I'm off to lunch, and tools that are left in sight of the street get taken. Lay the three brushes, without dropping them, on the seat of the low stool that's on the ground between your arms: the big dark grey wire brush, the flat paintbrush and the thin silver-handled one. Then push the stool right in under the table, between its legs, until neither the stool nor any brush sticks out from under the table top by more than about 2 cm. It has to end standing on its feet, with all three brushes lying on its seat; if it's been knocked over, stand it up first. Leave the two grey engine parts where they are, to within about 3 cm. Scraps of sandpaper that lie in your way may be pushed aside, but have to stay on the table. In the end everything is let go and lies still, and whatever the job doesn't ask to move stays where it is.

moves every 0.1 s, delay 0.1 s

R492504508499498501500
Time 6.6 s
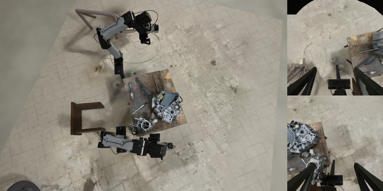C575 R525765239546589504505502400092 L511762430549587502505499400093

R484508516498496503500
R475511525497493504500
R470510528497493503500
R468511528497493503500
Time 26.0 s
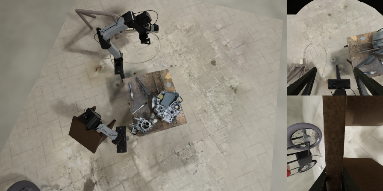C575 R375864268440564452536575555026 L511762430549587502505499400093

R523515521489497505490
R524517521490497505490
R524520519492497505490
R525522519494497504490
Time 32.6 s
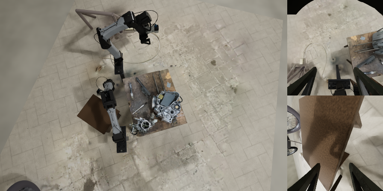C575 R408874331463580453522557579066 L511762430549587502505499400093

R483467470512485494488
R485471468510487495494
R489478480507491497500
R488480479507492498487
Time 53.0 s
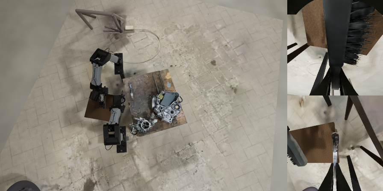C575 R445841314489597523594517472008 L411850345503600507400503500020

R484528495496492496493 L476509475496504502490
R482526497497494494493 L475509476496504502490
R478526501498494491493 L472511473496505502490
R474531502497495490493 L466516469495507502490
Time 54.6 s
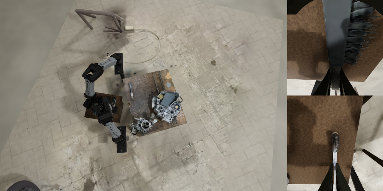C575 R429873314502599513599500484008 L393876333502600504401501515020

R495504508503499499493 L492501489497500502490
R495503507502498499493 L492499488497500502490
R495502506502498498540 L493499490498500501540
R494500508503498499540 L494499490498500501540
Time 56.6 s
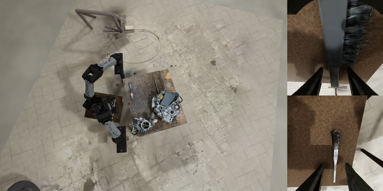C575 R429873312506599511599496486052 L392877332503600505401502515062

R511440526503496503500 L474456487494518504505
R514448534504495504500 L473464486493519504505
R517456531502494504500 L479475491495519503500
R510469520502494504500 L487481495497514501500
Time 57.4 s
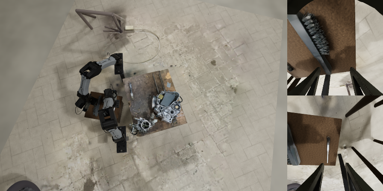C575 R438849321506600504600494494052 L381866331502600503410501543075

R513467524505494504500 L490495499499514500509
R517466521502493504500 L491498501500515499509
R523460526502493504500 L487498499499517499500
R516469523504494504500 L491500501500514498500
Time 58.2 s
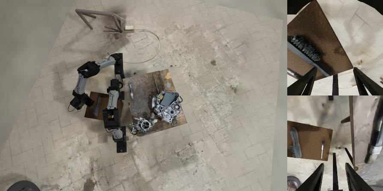C575 R451830334504600503600496504052 L372864331501600501425500566091

R523488517500493503500 L492502500499514498500
R526489517498493504500 L492503499499515498500
R531488521499494504500 L492503499499515498500
R526490518500495503500 L494503500500514498500
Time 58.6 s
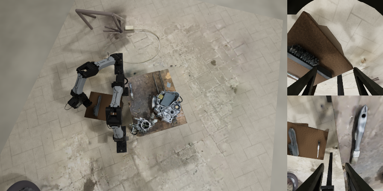C575 R459826339504600500600496509052 L368865331501600501434500576091

R520495514501494503500 L495503500500513498500
R517500511500495503500 L496504499500511498500
R517503509500496503500 L497504500500510498500
R515504507500497503500 L497503500500509498500
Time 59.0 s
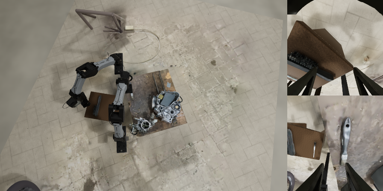C575 R466825344503600500599497513052 L366865331502600501443500582091

R513503506500497503500 L498502500499508498500
R511501506501498503500 L498502500499507498500
R511501506501498503500 L499502499499506499500
R510501505501499503500 L499503499500506499500
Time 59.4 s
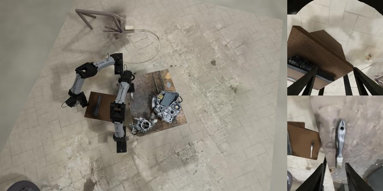C575 R470826345503600499599497516052 L364866332502600501449501586091

R510501505500499503500 L499503499500506499500
R509501504500499503500 L500502499500505499500
R506500503501500503500 L501501500500504498500
R504500502501500503500 L501501500500503498500
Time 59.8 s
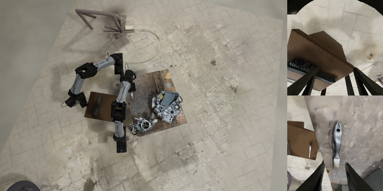C575 R472827346503600498598497517052 L363867331502600500452501588091

R503499501501500503500
R503499501501500503500 L502501500
R503499501501501503500 L503501500
R503499501501501503500
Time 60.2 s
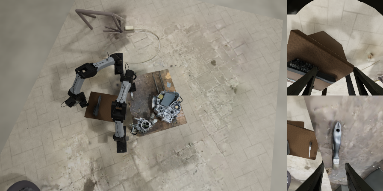C575 R472827347502600498598498518052 L363867331503600501454501589091

hold
hold
hold
hold
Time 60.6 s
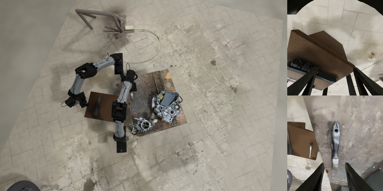C575 R473826347500600499599500517052 L364867331504600500455502589091

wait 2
R501510500500502500500
R501517501
R501519499499503500500
R500521493497503500500
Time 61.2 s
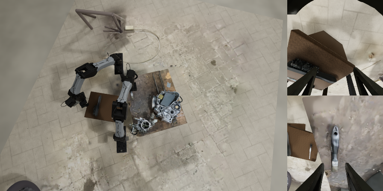C575 R473828349500600501599500517052 L364867331504600500455502589091

R499521491497503500500
R499520491497502500500
R499519491497502500500
R499515492497502500500
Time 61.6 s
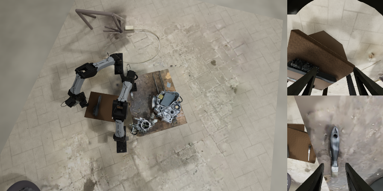C575 R473832349500600501599500517052 L364867331504600500455502589091

R499514491497502500500
R499514492497502500500
R499515492497502500500
R499516492497502500500
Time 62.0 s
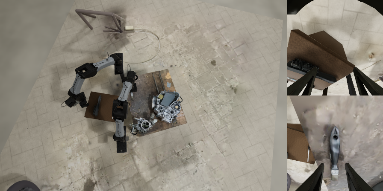C575 R473834349500600501599500517052 L364867331504600500455502589091

R499514491497502500460
R499512491497502500460
R499510491498502500469
R499509492498502500483
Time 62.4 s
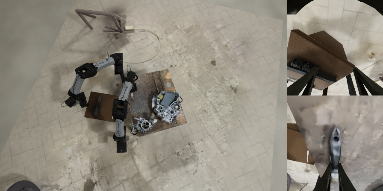C575 R473836349500600500599500517017 L364867331504600500455502589091

R499509491498502500484
R499509492498502500484
R499509492498502500490
R499509492
R499509491498502500490
R499509491497502500490
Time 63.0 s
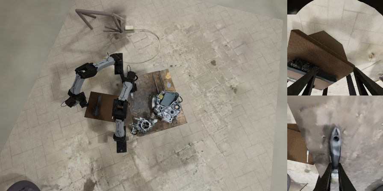C575 R473836349500600501599500517017 L364867331504600500455502589091

R499509492497502500490
R499509492497502500490
R499494491497502500490 L498502500500503500500
R499479491497502500490 L496503500500505500500
R500477493 L495503500500506500500
R490470498502502499490 L493503499500508501500
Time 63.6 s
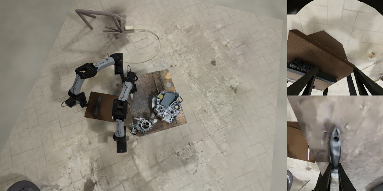C575 R472835346499600496599501516017 L364868331504600501456501590091

R480462500505503498490 L490502499500510501500
R476458500506504498490 L490502499499510501500
R466465500508504498490 L491502499499511501500
R460478497508505498490 L491503499499511501500
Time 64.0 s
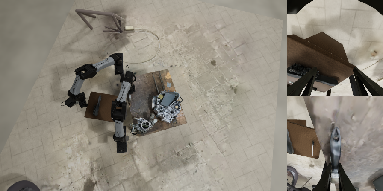C575 R468829343499600494599502513017 L362869332504600501463501593091

R456491488504506499490 L490503497499511501500
R468495488502505499490 L492501497499509501500
R470499488502506499490 L492501498499509501500
R468501489504506499490 L491501498500510501500
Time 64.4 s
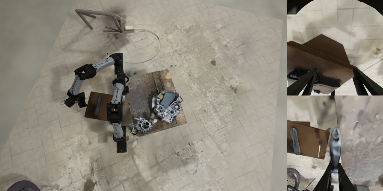C575 R457829341500600496600501510017 L361871332504600501471501596091

R461504487504506499490 L491502499500511501500
R469499489503505499490 L493502499500509501500
R472501489502506499490 L493502500499509500500
R471505489503507499490 L491502499499509501500
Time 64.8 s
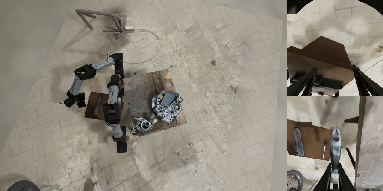C575 R446834337500600496600500506017 L359872332504600501478500598091

R464510486503506499490 L491503499499510501500
R472504488503505499490 L493502499500509500500
R474506488502506499490 L493503498500509500500
R473510488503507499490 L492503498499509501500
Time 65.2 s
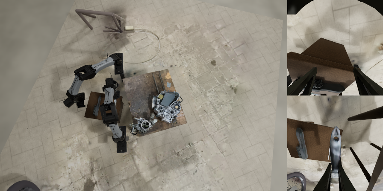C575 R437840334501600496600499502017 L357873332505600501485500599091

R467515484502506499490 L491504498499510501500
R475511485501505499490 L492503499499509501500
R477514485500506499490 L492504498499509501500
R475520484500506499490 L492504498499510501500
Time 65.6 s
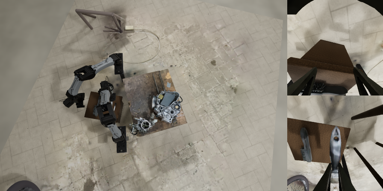C575 R428844331500600499600500498017 L356875332505600501493499600091

R469526480499506499490 L492505497499511501500
R477521481498505498490 L493503498499509501500
R479522481498506498490 L494504498499509501500
R476523483499506499490 L494506497499509501500
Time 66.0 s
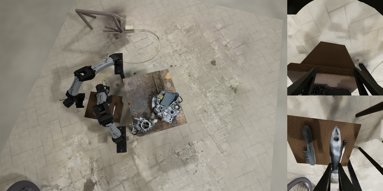C575 R420851328500600499600500494017 L355877332505600501501499600091

R471528479499506499490 L494508497499510501500
R479522480498505498490 L495506498500509501500
R485525482498505498490 L496510498500508501500
R489527487500504499490 L496513496499507501500
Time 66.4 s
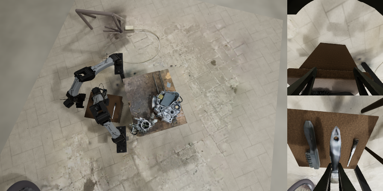C575 R412858324499600499599501490017 L355880332505600502508498600091

R490530486499503498490 L498515497499506501500
R492527483498503497490 L498514497499505501500
R494519487499502498490 L498509496499504502500
R497515490 L497506495498503502500
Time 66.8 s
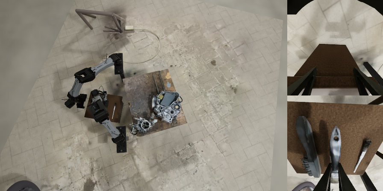C575 R408867322499600499599501486017 L356885333506600503512497599091

R499514492 L496505495498502502500
R500514492 L498506497
R500513491 L499507498
R500511492 L498506497
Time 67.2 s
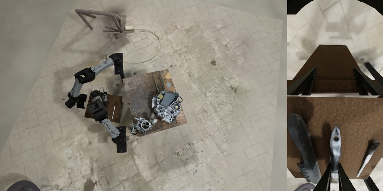C575 R408871322499600500599501485017 L355887333506600502513497599091

R500510492 L498505498
R500509492 L499504498
R500508492 L498502497
R500507492499499498536 L498501498
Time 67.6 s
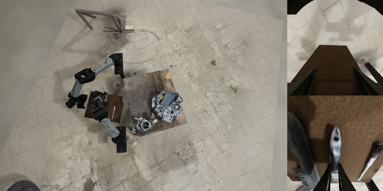C575 R408874322499600500599501485017 L355888332505600502513498599091

R500505492499499498536 L498501498
R499504493499499498526 L498501498
R499502494 L499501499
R499502494
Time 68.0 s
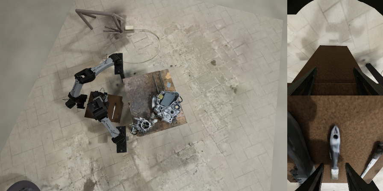C575 R408875321499600499599500485052 L355888332505600501514498599091

R498501494
R498501494
R499501495
R501501496
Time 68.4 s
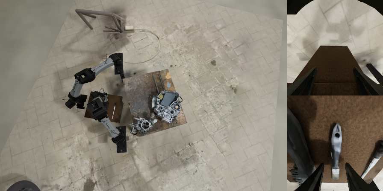C575 R407875321499600499599500486052 L355888332504600501515499599091

R503501497 L502501501
R503501498
R502501499 L501501501
hold
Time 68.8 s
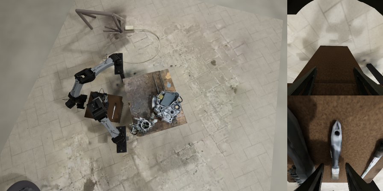C575 R407875320500600498599500486052 L355888332504600501515499599091

hold
R501488500
R500476500
R494458491501498501500
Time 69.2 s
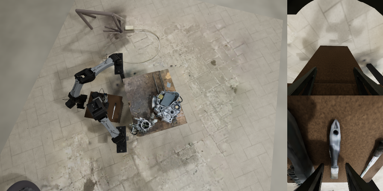C575 R408875319502600496599497486052 L355888332504600501515499599091

R484440486504496502500
R475436475506493504500
R471443466506491504500
R475452455503491503500
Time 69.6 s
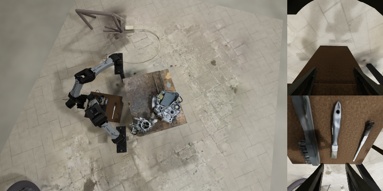C575 R405861309504600495600496493052 L355888332505600501515499599091

R477456452502491502500
R480461460503493503500
R481465467504495504500
R485469470503496504500
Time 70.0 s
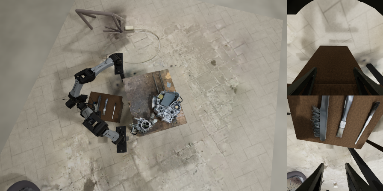C575 R398849292506600496600495506052 L355888332505600501515499599091

R489476479503498503500
R489476479503498504500
R489475475502497504500
R487471469502495504500
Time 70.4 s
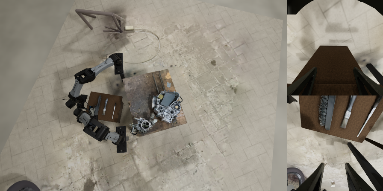C575 R396843282506600497599494512052 L355888332505600501515499599091

R488476478502497505500
R488476478502497505500
R488475474501497505500
R486472469501496505500
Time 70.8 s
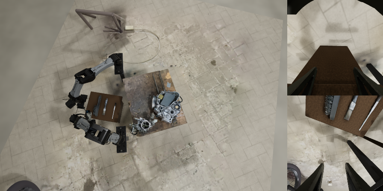C575 R394838273507600498598494519052 L355888332505600501515499599091

R485474477502497506500
R484475482502498507500
R482475485502499508500
R481474486501499509500
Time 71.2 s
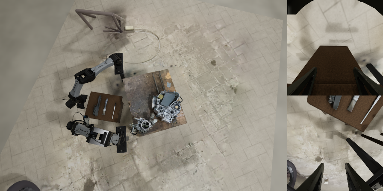C575 R393834263509600498597492525052 L355888332505600501515499599091

R482475488501499509500
R484477491501499508500
R484479492501499507500
R484480493501500508500
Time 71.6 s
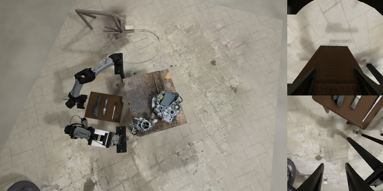C575 R392831258508600499596493527052 L355888332504600501515499599091

R485480494500500508500
R486480494500500508500
R485480494500499508500
R485481495500499508500
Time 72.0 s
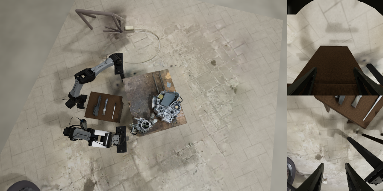C575 R391830256507600499596493528052 L355888332504600501515499599091

R486482498500500507500
R487483500500501507500
R487483500500501507500
R488484500500500507500
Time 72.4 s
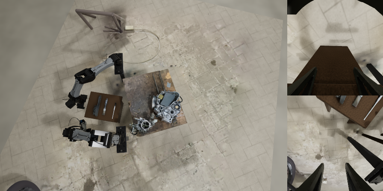C575 R391829255507600499596493529052 L355888332504600501515499599091

R487484500500500507500
R490487500500500506500
R494492499500500504500
R498497499
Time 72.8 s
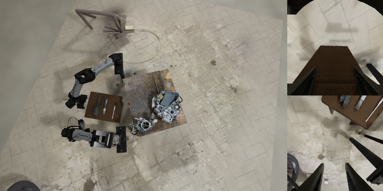C575 R388826255502600500596498529052 L355888332504600501515499599091

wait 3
L506500498
L511500496
L519501494500499499500
L527500492
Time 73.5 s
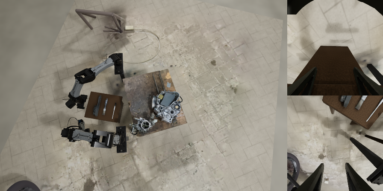C575 R387825255501600500596499529052 L355889332504600500515499599091

L532497487500497498500
L533493484499497498500
L543492478500493496500
L554493471499490494500
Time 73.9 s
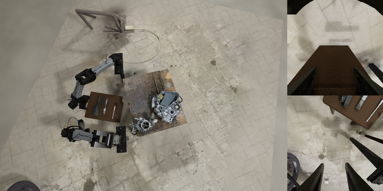C575 R387825255501600500596499529052 L359891331503600501517498599091

L562494467499488492500
L567494467499488490500
L568495471499489489500
L567496474499490489500
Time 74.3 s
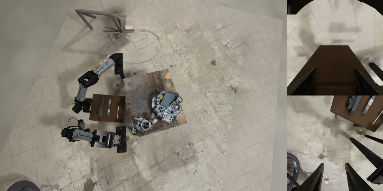C575 R387825255501600500596499529052 L369890322503600502508498600091

L566496476499491489500
L567496479499492488500
L566496482500492488500
L563497486500493488500
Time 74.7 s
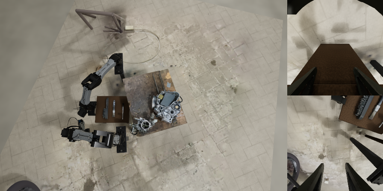C575 R387825255501600500596499529052 L381890315507600502500498600091

L558497489500494489500
L547497494501495490500
L543497496501496490500
L541497497501496491500
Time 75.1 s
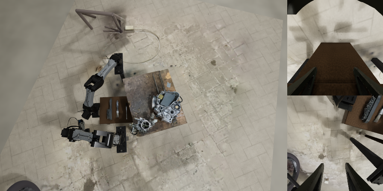C575 R387825255501600500596499529052 L390890311510599502496499600091

L541497497501496491500
L542497497501496491500
L543497497501496491500
L542498497501496491500
